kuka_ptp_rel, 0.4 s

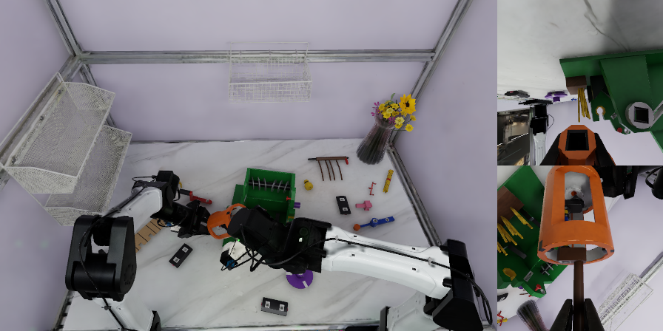R joints 69 91 81 -41 41 -82, 245 38 245, 77 22 -60, 35 63 69, 9. L joints -4 99 63 -52 50 -83, 289 153 102, -4 -77 -64, 98 -16 12, 26. Camera -116 60 878, 64 -2 -77, -2 -100 0

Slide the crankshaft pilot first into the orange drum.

R: PTP_REL {A1 -0.30, A2 0.90, A3 -0.60, A4 1.65, A5 0.02, A6 -0.29}
R: GRIP(0.0)
L: GRIP(0.0)
